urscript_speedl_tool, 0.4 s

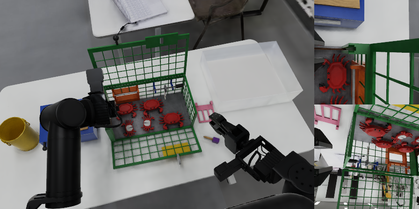R 192 714 320, -54 29 79, -20 -96 21, 29. L -177 762 375, -7 91 41, 98 -2 19, 21. Camera 863, 0 88 47, 100 0 0

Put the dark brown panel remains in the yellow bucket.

speedl(in_tool([0.000, 0.000, 0.000, 0.00, 0.00, 0.00]), a=5) # right
rq_move(187) # right
speedl(in_tool([-0.002, 0.001, 0.048, 0.01, -0.01, 0.01]), a=5) # left
rq_move(208) # left
